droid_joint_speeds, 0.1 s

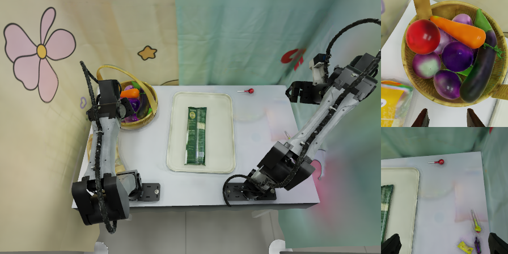R joints -44 77 98 -84 -29 -35, 251 -358 332, 61 7 -79, 0 -100 -9, 93. L joints 9 60 51 -44 -2 -18, 280 280 186, 59 13 -80, 41 -90 16, 41. Camera -199 30 902, 49 -2 -87, -1 -100 2

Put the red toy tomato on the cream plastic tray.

[0.00, 0.00, 0.00, 0.00, 0.00, 0.00, 0.00, 0.74, 0.41, 0.10, 0.21, 0.68, 1.69, 0.20]
